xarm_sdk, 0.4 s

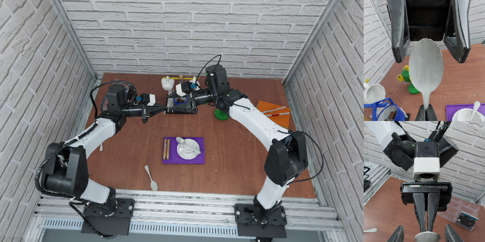R 317 58 327, -10 97 -21, 95 16 28, 45. L 331 91 270, 18 -98 -12, -95 -15 -27, 4. Camera -150 -5 932, 54 3 -84, 4 -100 -1
right.set_servo_cartesian([316.8, 58.1, 327.2, 126.8, -69.8, 151.0])
right.set_gripper_position(410)
left.set_servo_cartesian([331.3, 91.1, 269.5, -113.2, -72.9, -147.0])
left.set_gripper_position(38)

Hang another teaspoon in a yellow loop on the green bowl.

right.set_servo_cartesian([323.8, 64.2, 313.0, 129.1, -69.5, 147.4])
right.set_gripper_position(406)
left.set_servo_cartesian([331.5, 91.2, 269.5, -113.4, -72.9, -146.7])
left.set_gripper_position(0)
